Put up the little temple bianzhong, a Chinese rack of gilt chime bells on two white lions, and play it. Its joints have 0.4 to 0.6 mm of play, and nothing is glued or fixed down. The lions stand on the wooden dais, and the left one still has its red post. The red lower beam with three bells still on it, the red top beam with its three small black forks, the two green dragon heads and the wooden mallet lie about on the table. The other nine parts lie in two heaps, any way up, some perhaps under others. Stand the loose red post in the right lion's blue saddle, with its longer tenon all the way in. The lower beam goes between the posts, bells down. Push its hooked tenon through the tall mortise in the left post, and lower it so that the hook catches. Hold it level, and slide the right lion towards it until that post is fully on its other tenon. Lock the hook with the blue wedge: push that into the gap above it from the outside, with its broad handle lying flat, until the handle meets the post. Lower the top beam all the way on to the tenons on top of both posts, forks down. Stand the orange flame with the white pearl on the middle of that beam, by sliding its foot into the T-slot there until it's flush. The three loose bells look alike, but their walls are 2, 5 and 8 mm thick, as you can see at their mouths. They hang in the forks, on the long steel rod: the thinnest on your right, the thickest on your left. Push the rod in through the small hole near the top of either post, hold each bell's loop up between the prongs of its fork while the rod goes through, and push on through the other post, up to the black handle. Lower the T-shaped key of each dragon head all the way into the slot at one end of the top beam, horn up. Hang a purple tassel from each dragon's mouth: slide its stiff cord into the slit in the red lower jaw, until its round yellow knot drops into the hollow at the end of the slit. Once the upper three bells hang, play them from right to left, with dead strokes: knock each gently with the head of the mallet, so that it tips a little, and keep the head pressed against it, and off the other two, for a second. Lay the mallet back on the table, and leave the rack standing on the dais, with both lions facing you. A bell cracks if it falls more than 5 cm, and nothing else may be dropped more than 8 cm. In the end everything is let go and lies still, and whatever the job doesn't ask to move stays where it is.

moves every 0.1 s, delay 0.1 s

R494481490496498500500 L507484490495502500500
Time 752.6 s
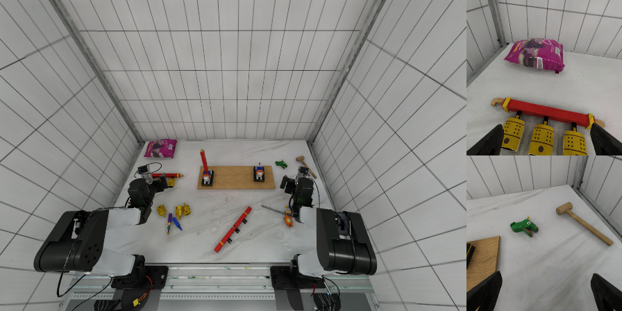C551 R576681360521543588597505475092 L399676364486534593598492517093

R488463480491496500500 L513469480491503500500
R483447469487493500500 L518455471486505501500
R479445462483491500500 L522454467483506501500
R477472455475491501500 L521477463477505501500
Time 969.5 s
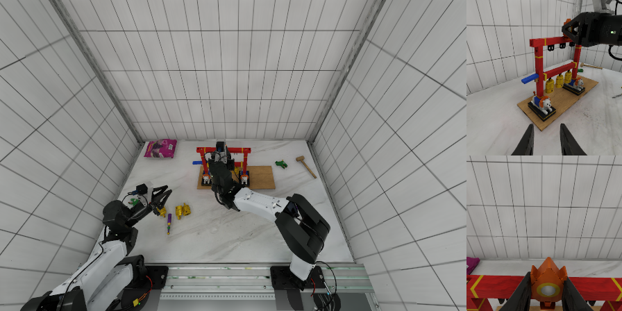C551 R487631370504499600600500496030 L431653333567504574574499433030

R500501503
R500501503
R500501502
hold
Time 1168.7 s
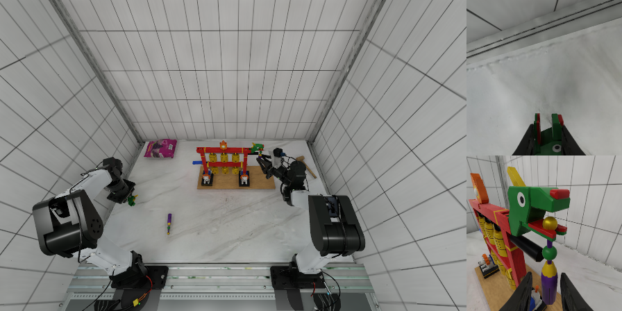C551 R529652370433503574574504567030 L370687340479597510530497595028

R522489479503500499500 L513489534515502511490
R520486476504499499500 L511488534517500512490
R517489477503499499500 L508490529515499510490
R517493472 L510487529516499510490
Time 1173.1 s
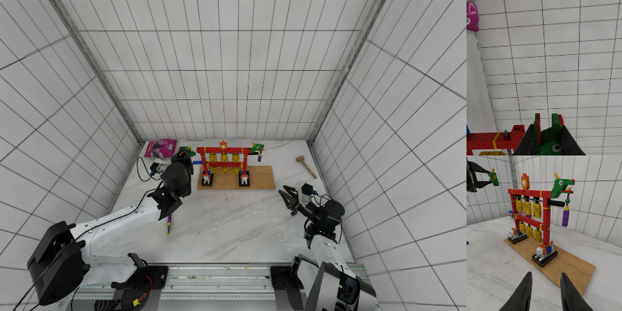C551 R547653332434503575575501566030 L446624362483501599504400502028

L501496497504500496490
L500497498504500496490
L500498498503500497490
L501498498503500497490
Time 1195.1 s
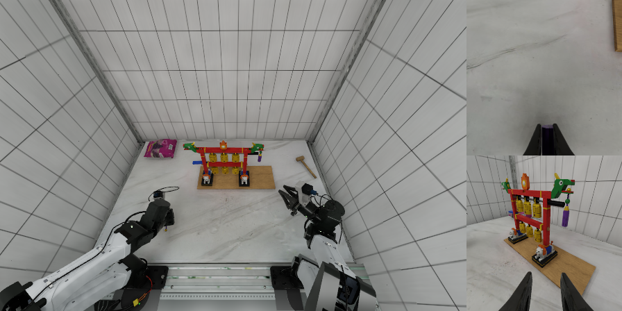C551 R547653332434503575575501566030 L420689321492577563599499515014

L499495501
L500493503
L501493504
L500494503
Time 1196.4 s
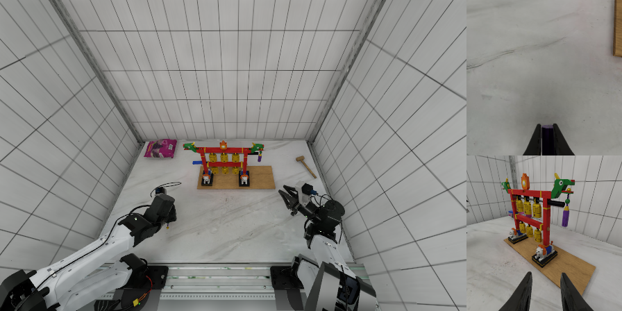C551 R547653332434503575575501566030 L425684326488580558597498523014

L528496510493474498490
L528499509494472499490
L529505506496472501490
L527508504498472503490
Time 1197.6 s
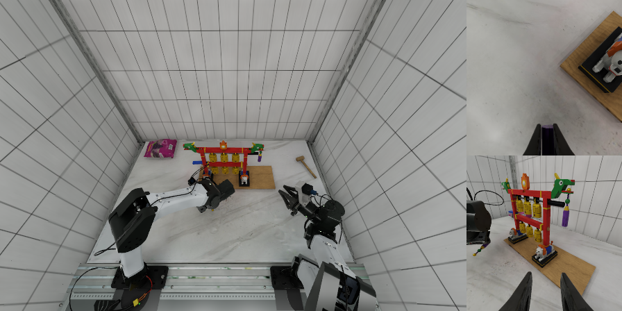C551 R547653332434503575575501566030 L459689337460580545570495571015

L495512492500494507490
L495515493500495507490
L495517493499497507490
L492516492498498507490
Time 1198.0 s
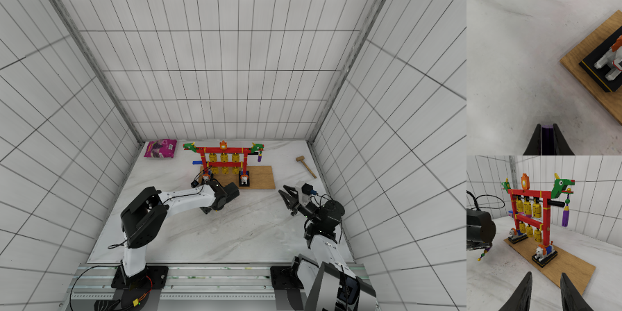C551 R547653332434503575575501566030 L460692337457579544566494575015

L492510493498499506490
L492510494498500505490
L493511494498500505490
L492514494498500506490
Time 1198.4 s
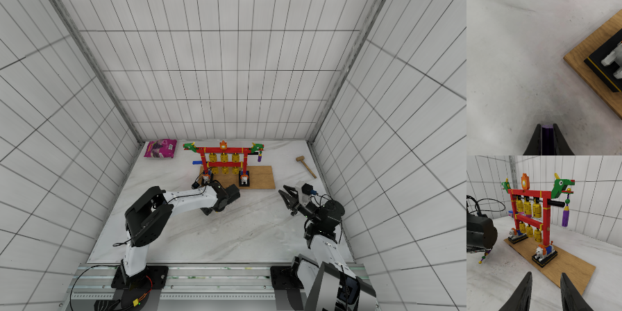C551 R547653332434503575575501566030 L461694337456578544565494576015

L491516493498500506490
L491514492498501506490
L490511492497501506490
L489510491497501506490
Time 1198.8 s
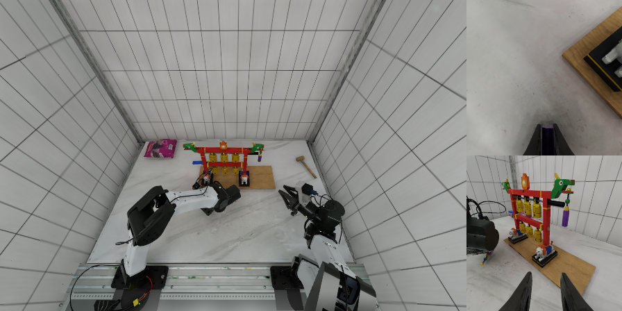C551 R547653332434503575575501566030 L461695337457578545565493576015

L489509491497501507490
L488509491497501507490
L488508491496501507490
L489507491496500506490
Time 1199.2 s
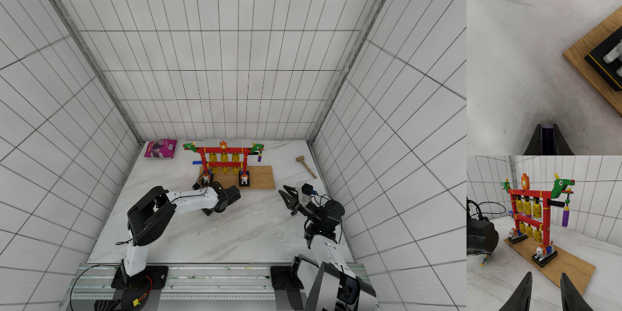C551 R547653332434503575575501566030 L460697337455578544565494575015

L493504494497500505515
L495501496498500503515
L496500497499500502513
L498499498
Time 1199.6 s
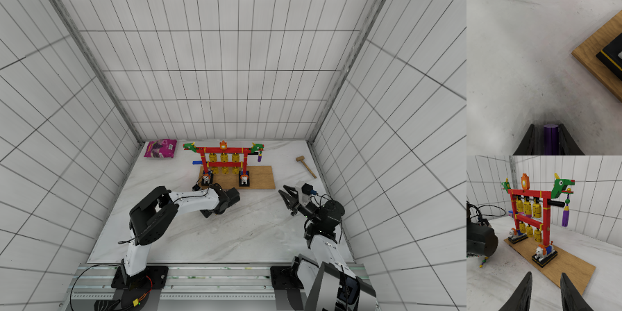C551 R547653332434503575575501566030 L459698335453577543566499575028

L499499499
hold
hold
hold
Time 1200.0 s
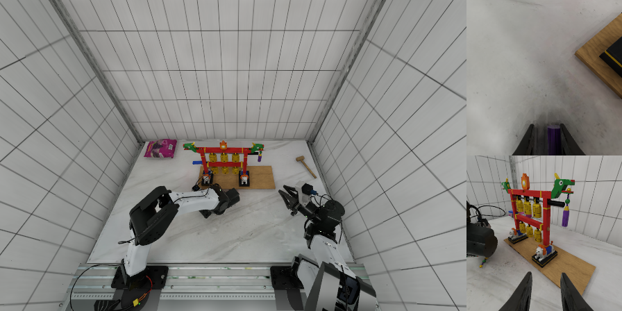C551 R547653332434503575575501566030 L458698335452577542566499575028

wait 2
L504485498
L507471495
L509461494497504501500
L509455493494507502500
L503463495489512504500
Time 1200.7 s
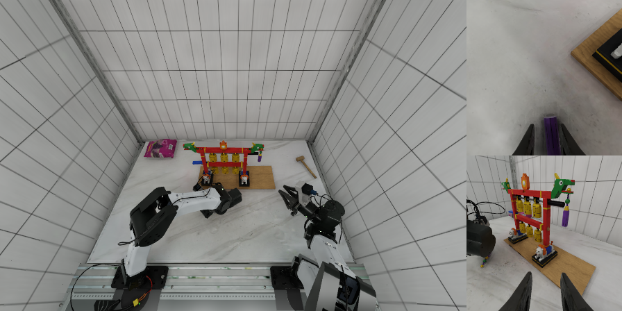C551 R547653332434503575575501566030 L461691334451576542567502574028

L498474495484516505500
L496487495481519506506
L498493495480521505506
L500495497480522504505
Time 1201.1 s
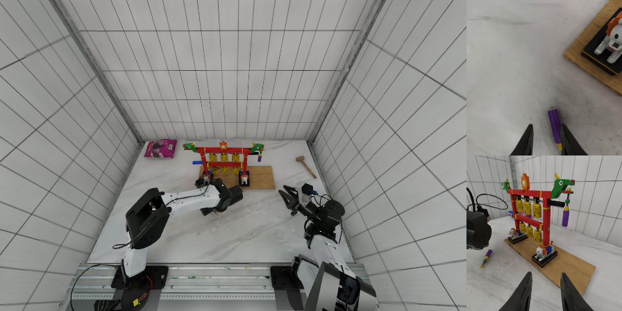C551 R547653332434503575575501566030 L460687332451578539578518561034

L501494499480522503500
L501495499480522502500
L502495499480523502500
L503494499481524501500
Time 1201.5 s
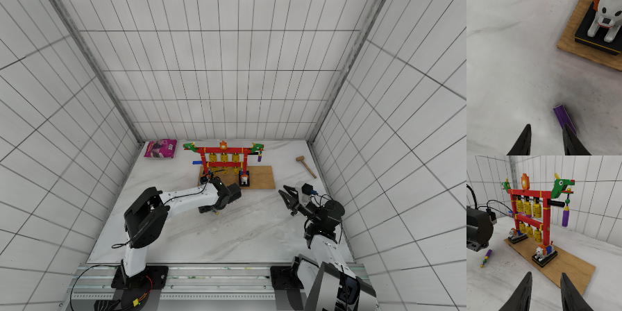C551 R547653332434503575575501566030 L459688332453582534587535536035

L504493499481524500500
L504492499482524499500
L504493500482524499500
L505493500482525498500
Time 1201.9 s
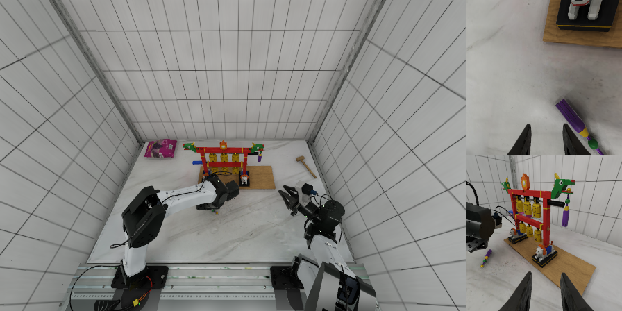C551 R547653332434503575575501566030 L459688331456585530590542513035

L506494500483525498500
L506493500483526497500
L507493500484526497500
L507493501485526496500
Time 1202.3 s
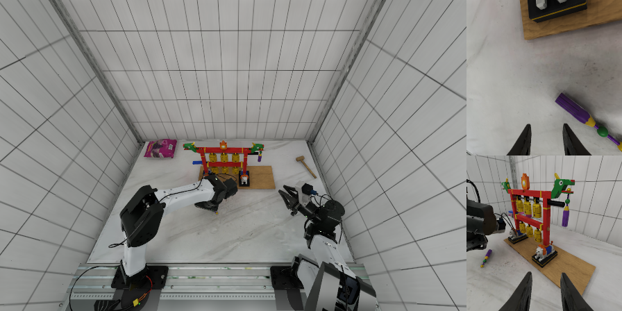C551 R547653332434503575575501566030 L459688331459588525588546484035

L508493501485526496500
L508493501485526495500
L508493501486527494500
L509492502486527494500
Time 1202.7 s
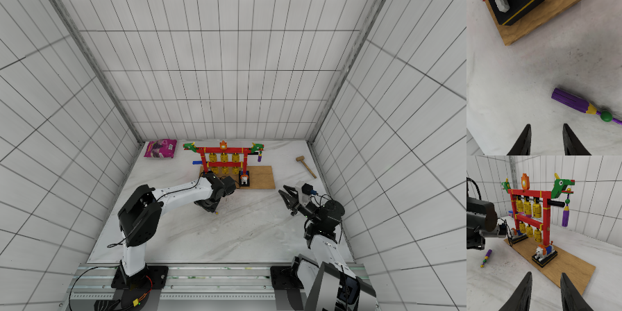C551 R547653332434503575575501566030 L459689330462590520579543457035

L509492502487527493500
L510493502488527493500
L510493502488528492500
L511492502489528492500
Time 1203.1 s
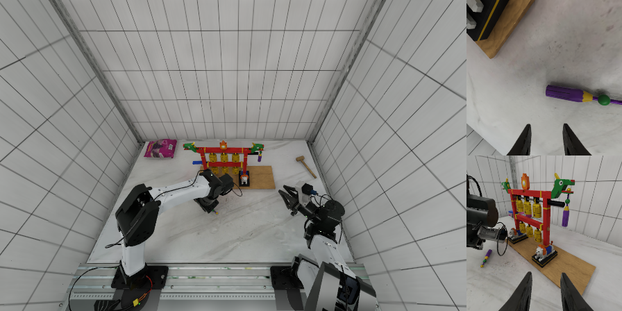C551 R547653332434503575575501566030 L459688330466593516565536433035

L511492503489528491500
L510493503489528491500
L511494503489528491500
L511493503490528491500
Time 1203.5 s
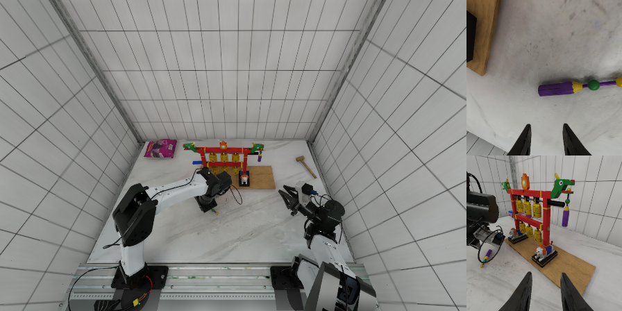C551 R547653332434503575575501566030 L459688329471595511543524413035

L512492502491529490500
L513491503492529489500
L513490503492529489500
L512491503492529489500
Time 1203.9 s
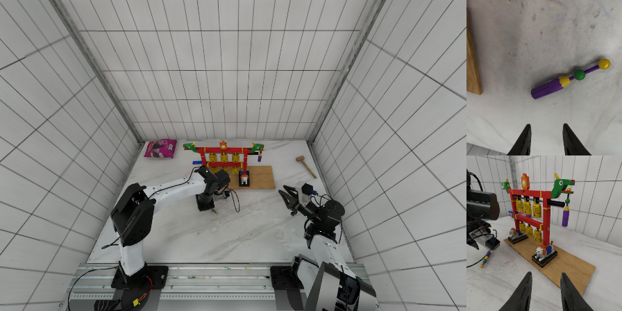C551 R547653332434503575575501566030 L459687329475596509522515404035

L512492503492529489500
L512492503493529488500
L513491503493530487500
L513490503494530487500
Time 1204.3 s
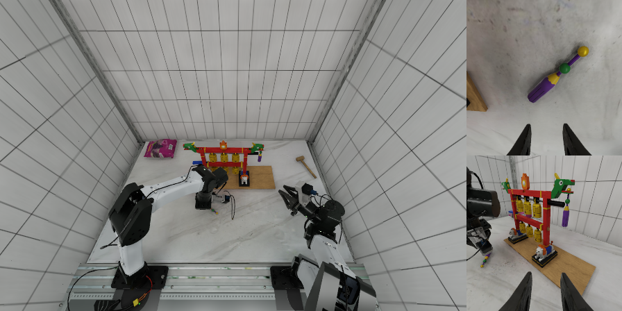C551 R547653332434503575575501566030 L459687329479598506497505400035

L514490503494530487500
L514490503495530487500
L514490503495530487500
L514489503496530486500
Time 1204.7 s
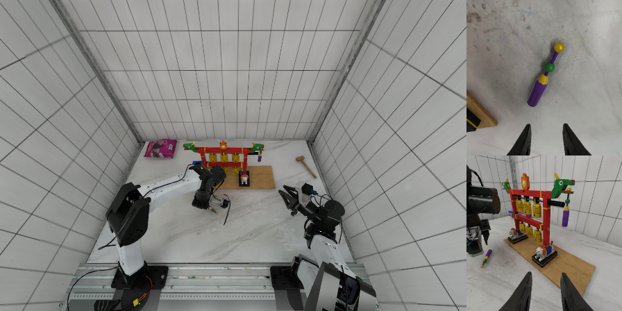C551 R547653332434503575575501566030 L460687329484599503470498405035

L514489503496530486500
L514488503497531485500
L514489502497531485500
L513490502498523486500
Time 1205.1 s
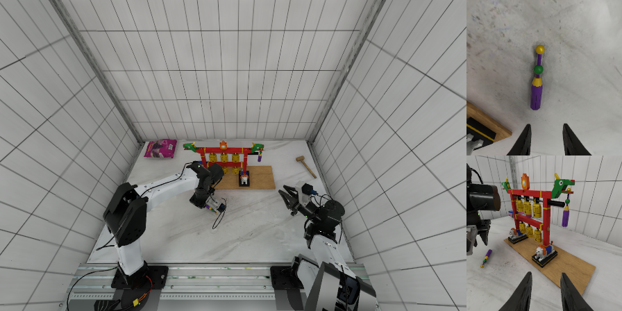C551 R547653332434503575575501566030 L461686329490599501445495417035

L513490502499515488500
L512491502500508489500
L512491502500504490500
L511491503501503490500
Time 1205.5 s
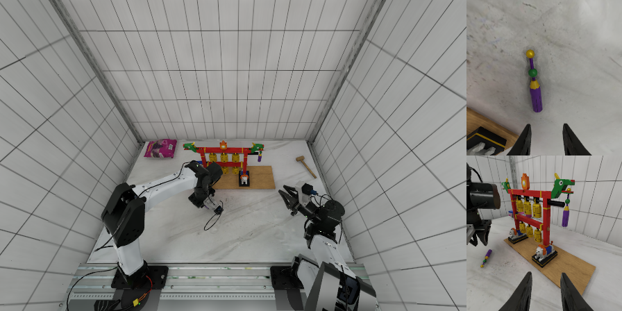C551 R547653332434503575575501566030 L461686329492600500436495423035

L511491503501502490500
L510492502501501492500
L507495501500500494500
L505499500499500497500
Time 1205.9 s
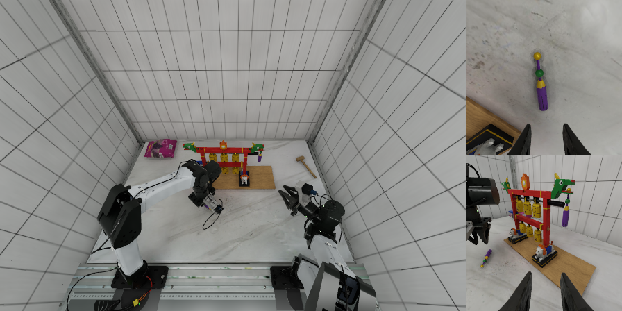C551 R547653332434503575575501566030 L464683330500600501435501424035

L502501500
hold
hold
hold
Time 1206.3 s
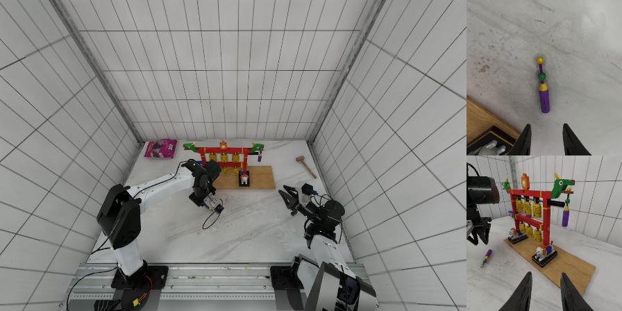C551 R547653332434503575575501566030 L464683330501600500435501424035

L502513501500496501500
L504523502500494501500
L504525501500494501500
L503529500499494502500
L503529501499495502500
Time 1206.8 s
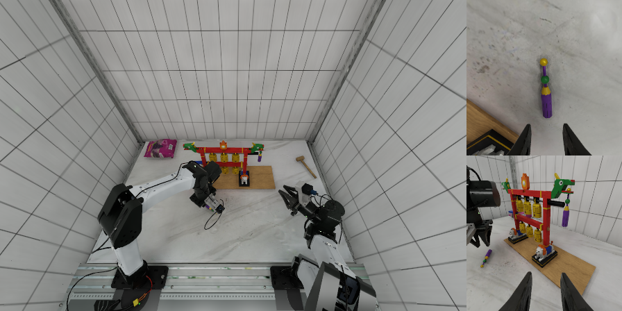C551 R547653332434503575575501566030 L465688331502600501438502422035

L502525501499496501500
L501523500499497501500
L501520499499497501500
L501520499
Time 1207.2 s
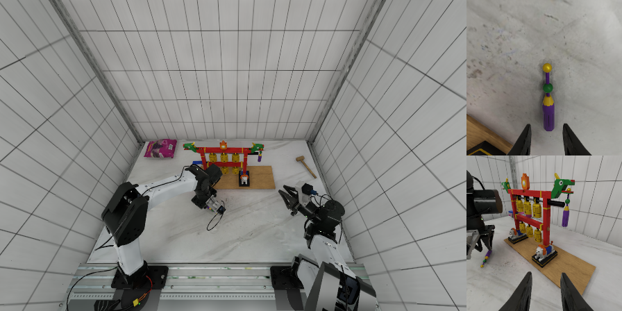C551 R547653332434503575575501566030 L465692331502600502439503421035

L501518498499498502500
L500518498498498502500
L500518497498498502500
L500519497498498502500
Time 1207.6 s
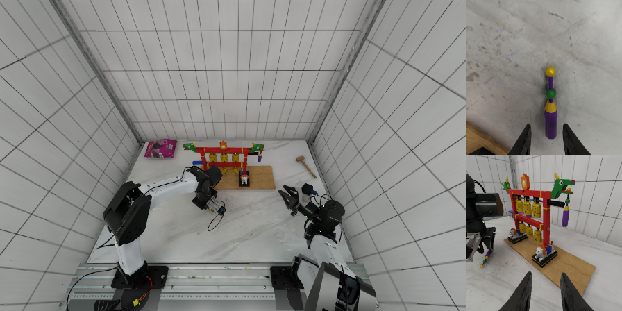C551 R547653332434503575575501566030 L466694332503600502439504421035

L499518496498499503500
L499515496498499503500
L499512497498499502500
L499511497498498502500
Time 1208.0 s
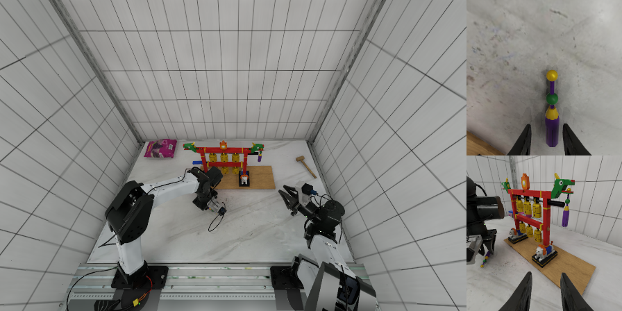C551 R547653332434503575575501566030 L466696332503600502439503421035

L498511496498498502500
L498511495498499503500
L498509496498499503500
L499506498
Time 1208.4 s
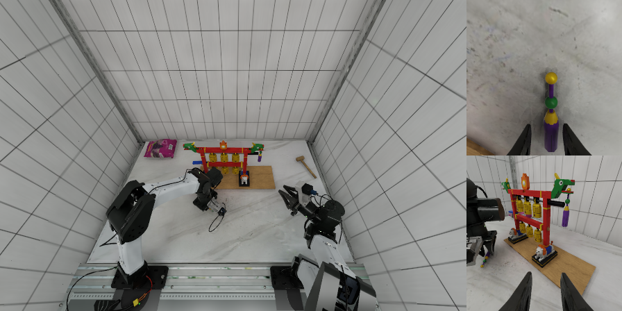C551 R547653332434503575575501566030 L465699331501600501440501420035

hold
hold
hold
L500500500500500500471
